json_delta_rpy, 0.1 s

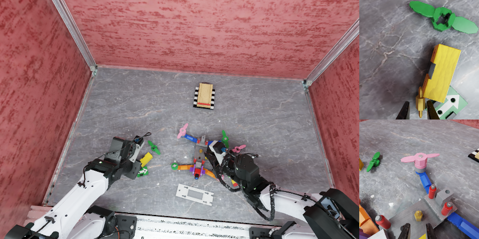R 280 -46 76, 61 68 -41, 74 -67 -1, 17. L 225 248 37, 35 -13 -93, -37 -93 -1, 20. Camera 25 54 827, 47 3 -88, 8 -100 1

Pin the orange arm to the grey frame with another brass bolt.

{"left": {"position": {"x": -0.6, "y": 0.2, "z": -2.4}, "rotation": {"roll": 0.1, "pitch": 0.2, "yaw": 0.1}}}
